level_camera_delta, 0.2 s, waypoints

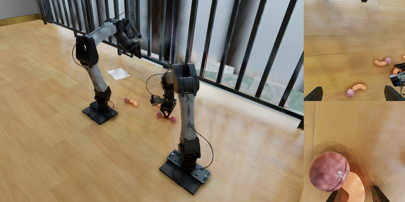R 105 773 942, 1 100 -2, 41 1 91, 45. L -95 516 1202, 51 84 18, 66 -25 -71, 85. Camera 788, 1 58 81, 100 -1 0

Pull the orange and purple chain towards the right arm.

R500499500500500501499 L514503491495504490497
